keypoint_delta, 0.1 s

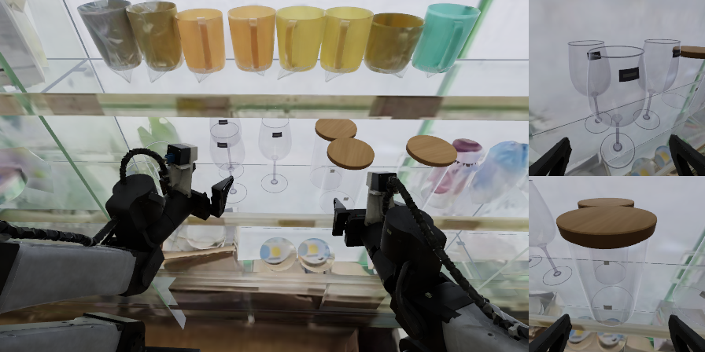R 188 425 360, -3 23 97, 100 -1 4, 93. L -120 394 415, 44 9 89, 89 0 -45, 93. Camera 513, -1 69 72, 100 1 0

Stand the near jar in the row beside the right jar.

R496488505486486498495490507 L500500500
